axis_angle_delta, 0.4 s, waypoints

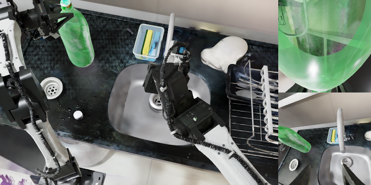R 305 11 326, 80 34 -49, 19 -92 -33, 53. L 445 323 318, 58 -81 -8, 81 58 3, 44. Camera -94 -20 1029, 40 9 -91, 22 -98 0

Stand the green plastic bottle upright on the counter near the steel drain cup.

right position: 0.0 0.0 0.1; rotation: -0.71 -0.42 0.56 0.6; gripper: 5.4
left position: -0.4 -0.1 0.1; rotation: -0.85 0.51 -0.14 3.5; gripper: 0.0
